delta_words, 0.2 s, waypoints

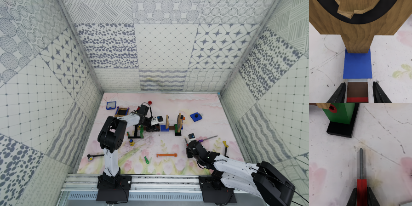R 244 885 305, -15 78 61, 98 2 21, 13. L 27 854 442, 74 68 -1, 1 -3 -100, 42. Camera 906, 0 78 62, 100 0 0

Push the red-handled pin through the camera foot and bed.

R left 46 up 30 away 6 tipaway 1 cw 5 tipleft 17 close 13 L left 8 up 43 tipaway 5 tipleft 5 close 1
